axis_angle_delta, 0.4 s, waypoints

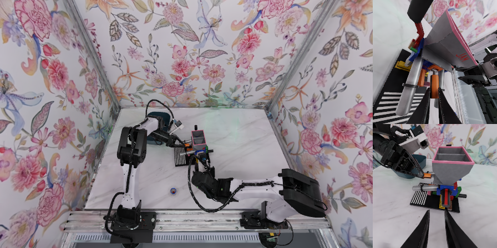R 232 0 133, 89 22 -41, 24 -97 0, 27. L 346 83 121, -26 -90 -35, -70 -7 71, 15. Camera -124 71 882, 63 -1 -77, 0 -100 1

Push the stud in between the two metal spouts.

right position: 0.0 0.0 0.0; rotation: -0.92 -0.03 -0.38 0.1; gripper: 2.7
left position: 0.0 -0.3 0.2; rotation: -0.43 -0.50 -0.75 0.5; gripper: 0.0
